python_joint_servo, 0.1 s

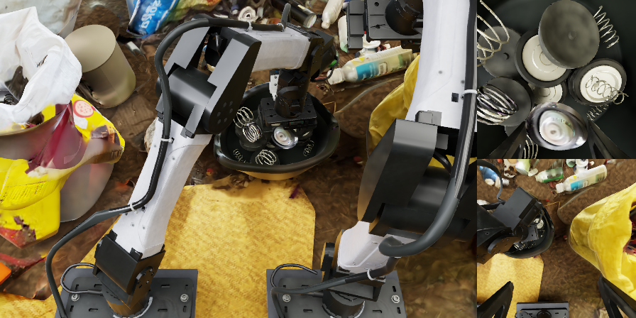R joints -13 77 98 -84 -5 -12, 272 -218 362, 47 -1 -88, 1 -100 1, 92. L joints -38 131 102 -58 -4 -49, 358 -100 66, 9 2 -100, 18 -98 -1, 64. Camera -250 -2 754, 62 0 -79, 0 -100 1
right.servo_j([-0.227, 1.347, 1.717, -1.474, -0.093, -0.217])
right.gripper.move(0.092)
left.servo_j([-0.671, 2.292, 1.784, -1.019, -0.061, -0.849])
left.gripper.move(0.064)

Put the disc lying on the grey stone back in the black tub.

left.servo_j([-0.686, 2.307, 1.764, -0.988, -0.064, -0.880])
left.gripper.move(0.051)
